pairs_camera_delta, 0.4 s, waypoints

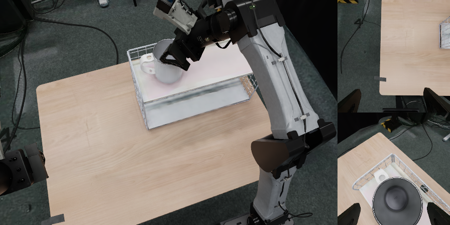R 8 -167 613, -66 6 75, 39 -83 40, 92. L -302 106 492, -16 -2 99, 94 -31 14, 91. Camera 812, 0 -44 -90

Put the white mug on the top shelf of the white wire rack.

R: position x=+36 y=-1 z=-23 rotation rx=+0.8 ry=-2.9 rz=+1.9 grip=+1 | L: position x=+0 y=+0 z=+0 rotation rx=+0.1 ry=+0.0 rz=+0.0 grip=+1
